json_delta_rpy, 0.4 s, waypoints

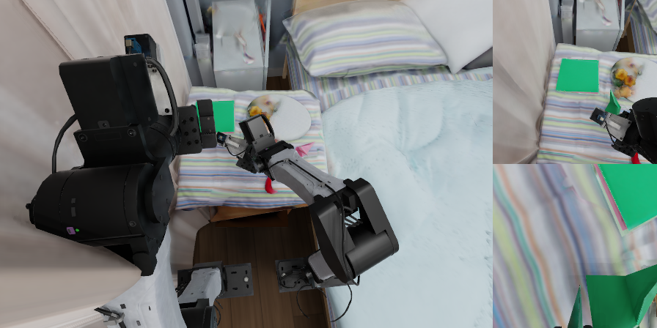R 366 24 298, 47 28 -84, 82 -49 29, 15. L 268 139 667, 76 0 -65, 0 -100 0, 95. Camera 28 37 1008, 38 -2 -92, -10 -100 -2

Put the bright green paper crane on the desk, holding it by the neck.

{"right": {"position": {"x": 0.7, "y": 5.7, "z": -6.2}, "rotation": {"roll": 0.4, "pitch": 0.0, "yaw": 1.9}, "grip": 0.14}, "left": {"position": {"x": 0.0, "y": 0.1, "z": -0.1}, "rotation": {"roll": 0.0, "pitch": -0.3, "yaw": 0.0}}}
